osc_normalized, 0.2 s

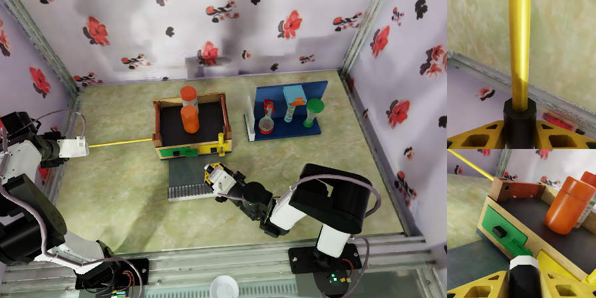R 250 6 124, 76 65 -6, 62 -68 40, 19. L 362 473 120, 54 12 -83, -83 -6 -55, 18. Camera -117 -19 841, 52 -2 -85, -7 -100 -2

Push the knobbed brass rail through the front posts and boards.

[0.000, 0.000, 0.000, 0.000, 0.000, 0.000, 0.86, 0.001, -0.031, 0.000, 0.004, 0.035, 0.007, 1.00]
